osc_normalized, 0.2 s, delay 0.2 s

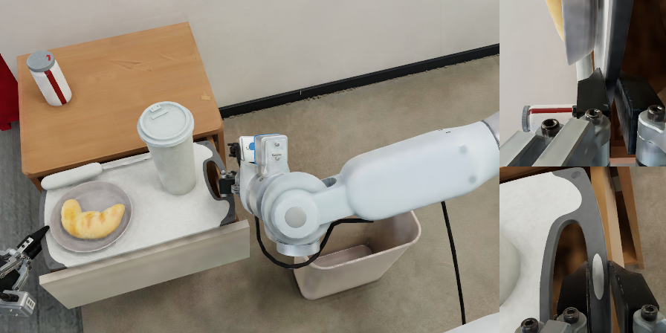R 544 -39 379, 69 14 -71, -7 -97 -25, 13. L 543 297 377, 64 -76 -6, -10 0 -100, 7. Camera 92 77 1134, 51 -18 -84, -34 -94 0

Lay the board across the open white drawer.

[0.010, -0.005, -0.026, 0.001, 0.011, -0.001, 1.00, 0.013, 0.000, -0.026, 0.000, 0.000, 0.000, 1.00]
